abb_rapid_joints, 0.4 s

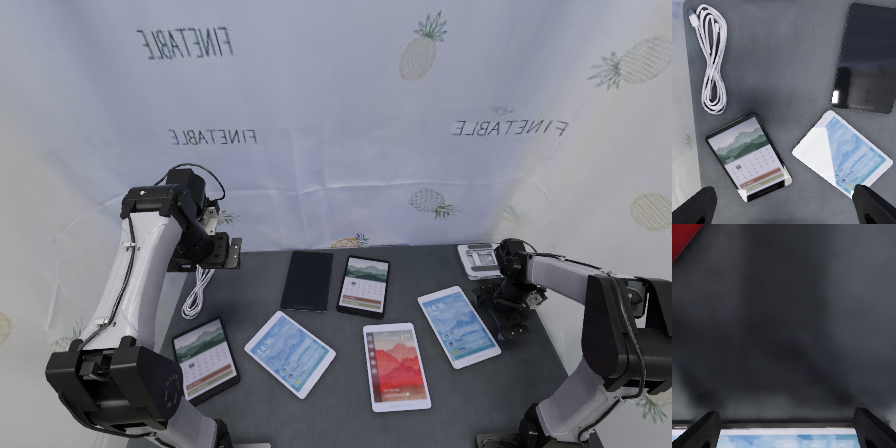R joints -6 99 56 -46 0 69, 282 -334 20, 1 1 -100, -97 -25 -1, 90. L joints 2 94 102 -85 1 2, 329 322 249, 23 1 -97, 1 -100 0, 92. Camera -76 54 812, 67 0 -74, -3 -100 -3
T_ROB_R: MoveAbsJ [-6.2,98.9,56.1,-45.9,0.1,69.3], vmax, fine, tool0;
T_ROB_R: g_MoveTo 90.4;
T_ROB_L: MoveAbsJ [2.4,93.7,102.5,-84.9,1.1,1.9], vmax, fine, tool0;
T_ROB_L: g_MoveTo 92.0;

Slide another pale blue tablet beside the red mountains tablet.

T_ROB_R: MoveAbsJ [-6.0,99.2,54.4,-45.1,0.7,69.5], vmax, fine, tool0;
T_ROB_R: g_MoveTo 91.6;
